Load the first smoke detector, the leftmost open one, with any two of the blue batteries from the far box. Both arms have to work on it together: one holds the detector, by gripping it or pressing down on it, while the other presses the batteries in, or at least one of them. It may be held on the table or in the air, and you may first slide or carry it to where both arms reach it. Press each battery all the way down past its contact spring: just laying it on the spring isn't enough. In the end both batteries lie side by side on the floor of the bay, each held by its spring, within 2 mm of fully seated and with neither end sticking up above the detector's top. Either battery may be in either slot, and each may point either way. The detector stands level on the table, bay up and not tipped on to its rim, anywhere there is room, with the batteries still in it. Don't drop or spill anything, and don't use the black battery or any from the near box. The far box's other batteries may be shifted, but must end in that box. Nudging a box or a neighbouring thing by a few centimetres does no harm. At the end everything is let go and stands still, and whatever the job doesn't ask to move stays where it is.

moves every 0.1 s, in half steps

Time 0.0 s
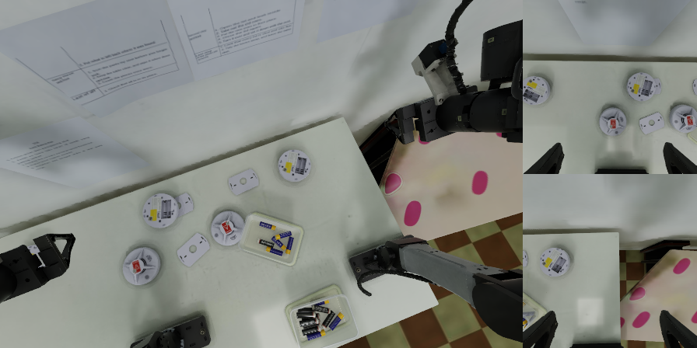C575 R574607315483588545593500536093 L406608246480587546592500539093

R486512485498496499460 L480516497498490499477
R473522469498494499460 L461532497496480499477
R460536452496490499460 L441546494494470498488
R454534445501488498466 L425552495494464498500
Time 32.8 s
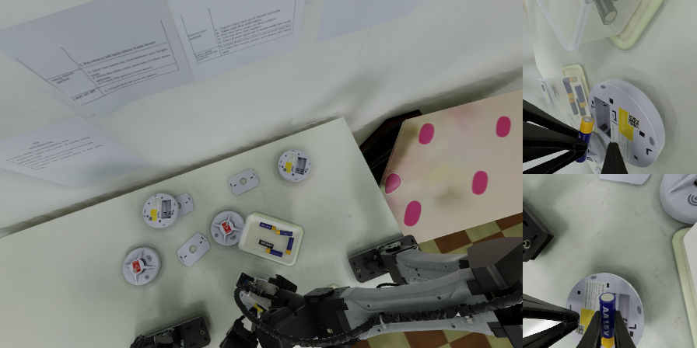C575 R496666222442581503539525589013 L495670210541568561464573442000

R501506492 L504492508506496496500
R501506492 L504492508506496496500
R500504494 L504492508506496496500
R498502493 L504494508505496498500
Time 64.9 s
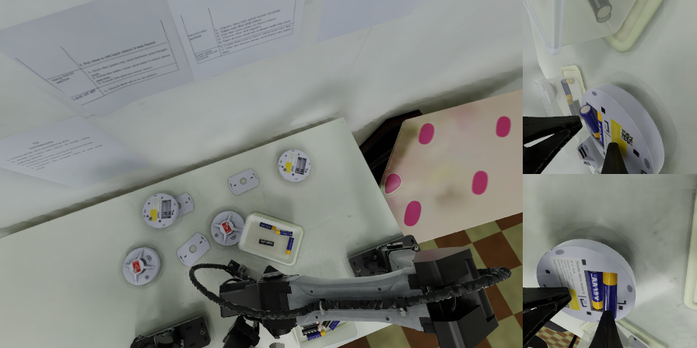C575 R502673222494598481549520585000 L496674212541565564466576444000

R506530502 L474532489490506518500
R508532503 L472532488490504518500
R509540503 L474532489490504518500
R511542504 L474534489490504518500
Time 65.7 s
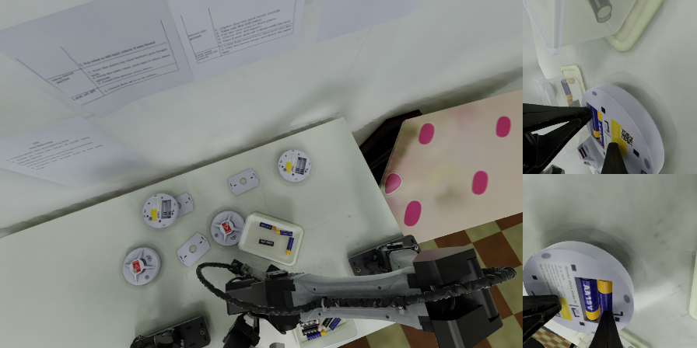C575 R503676222490598480549522585000 L496674212541565564466576444000

R515560505502500494500 L472534488490504518500
R517564506503500492500 L472532488490506518500
R500500500500500500500 L472534488490506518500
R500500500500500500500 L472534488490504518500
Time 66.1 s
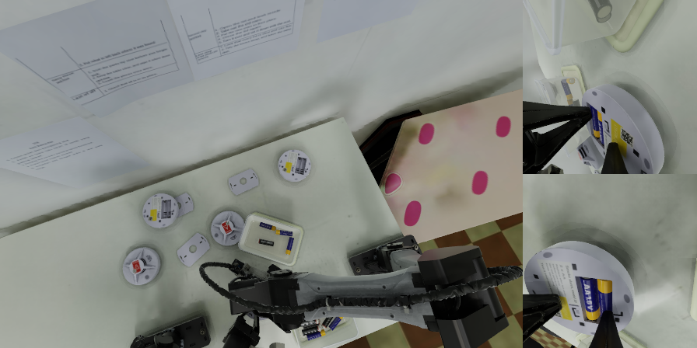C575 R503676222488597480548523584000 L496674212541565564466576444000

L472534488490504518500
L472532488490506518500
R503484503 L486518493495502509500
R506464508 L497504497499500502500
R514432520503500503540 L499472497
R518406532506500508540 L497442497
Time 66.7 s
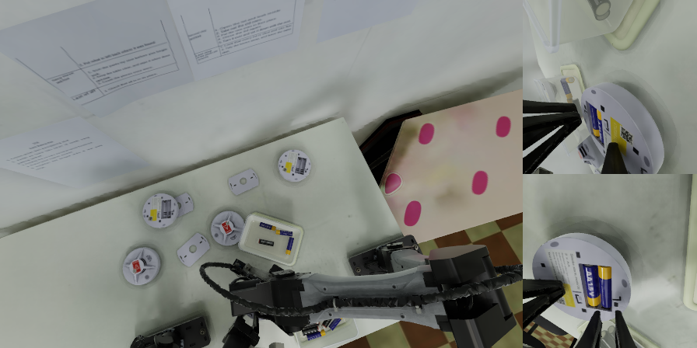C575 R505671223487597480548524584026 L495673212540566564465576445000

R531404545508498513540 L482424479487500508540
R539416558512500515540 L469418461474500512540
R537446551511498510540 L452446455470500519540
R533474537510498501526 L442474460472498526540
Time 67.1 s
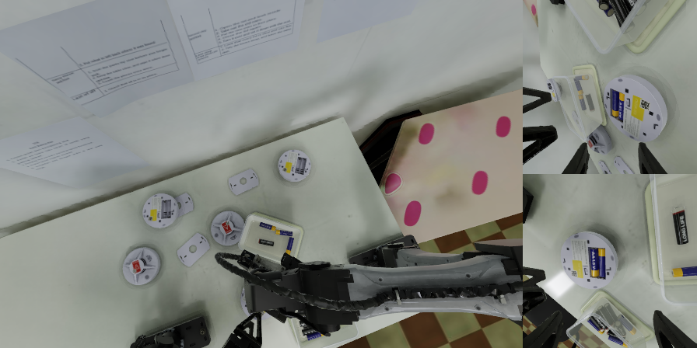C575 R508655229475595483546527585085 L494660207540572557465570438057

R527496526508496496511 L442492467476498525540
R522504521506498496500 L453490471480498520526
R519502519505498498500 L468486476485498512510
R512500515 L478484479487498506500
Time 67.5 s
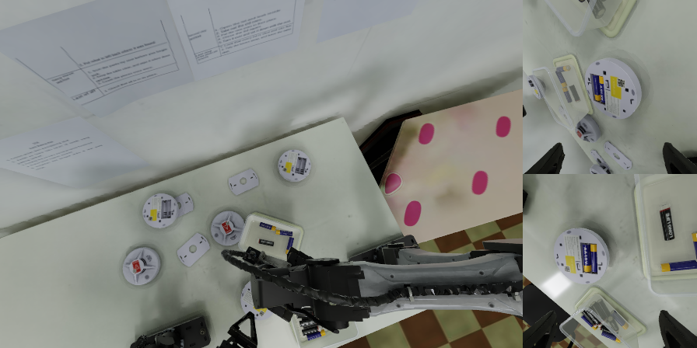C575 R511654231476596485545525586092 L488659204532580551458560432092

R507502511 L483484483488498504500
R506504508 L485482484488498504500
R506506508 L487480483489500502500
R506506508 L488480481489500502500
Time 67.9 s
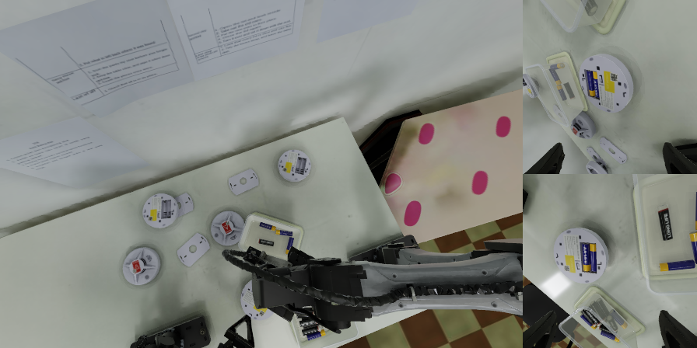C575 R511654231476596485545525586092 L486657202529583548457556430092

R506504508 L491484484489500500500
R506504508 L493488489492500499500
R506504508 L496490492
R504504508 L500490494
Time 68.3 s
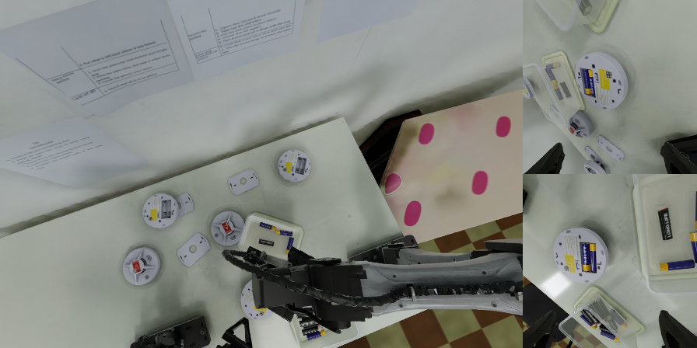C575 R511654231476596485545524586092 L485657201528584546456554428092

R504504508 L502490494
R504504508 L502490494
R504504508 L502490494
R502504507 L502490494
R502504505 L502490494
R502504505 L502490494
R502504505 L502490494
R502504505 L502490494
R502504505 L503490497
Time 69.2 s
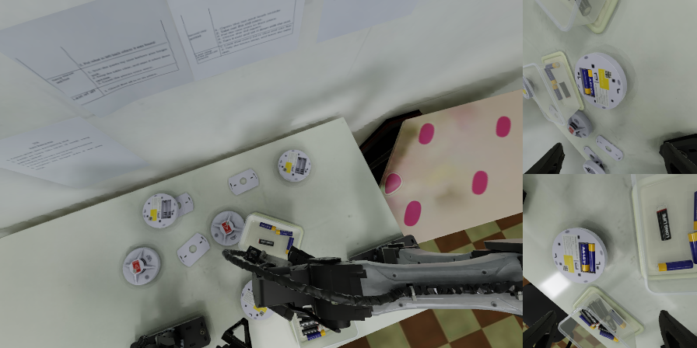C575 R511654232476596486545524586092 L485656201529584545456554428092

R502504505 L503492497
R502504505 L501496498
R503504503
R504504501
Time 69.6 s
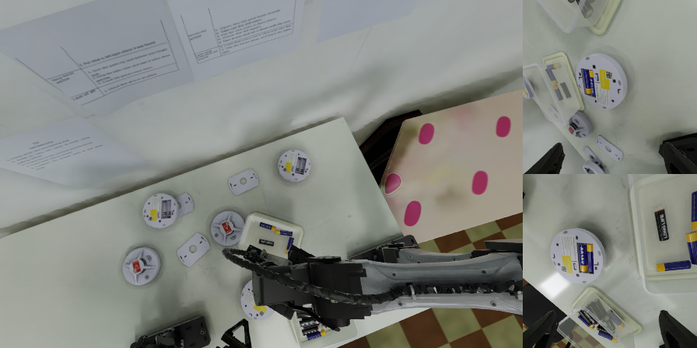C575 R511654232476596486545524586092 L485656201529584545457553427092

hold
hold
hold
hold
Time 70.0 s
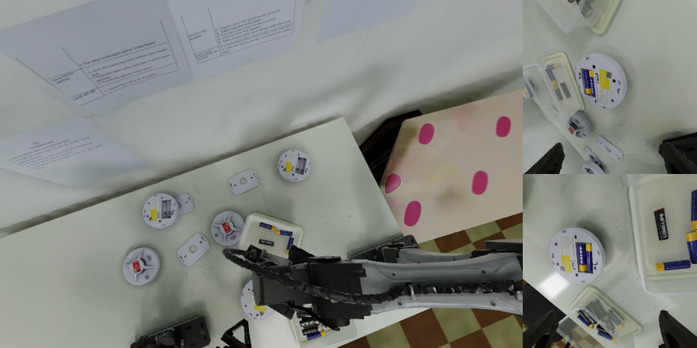C575 R511654232477596486545523586092 L485656201529584545457553427092

hold
hold
hold
hold
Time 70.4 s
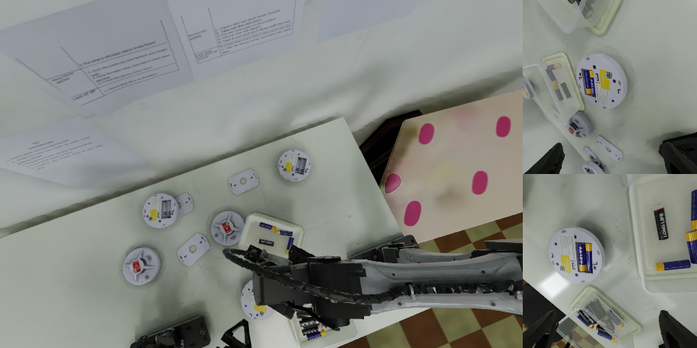C575 R511655232477596486545523586092 L485656201529584545457553427092

hold
hold
hold
hold
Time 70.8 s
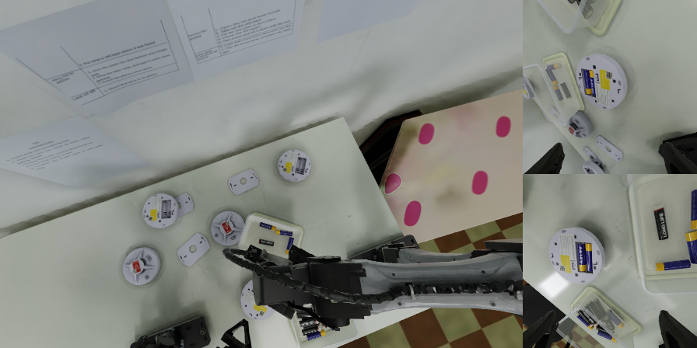C575 R511655232477596486545523586092 L485656201529584545457553427092

done
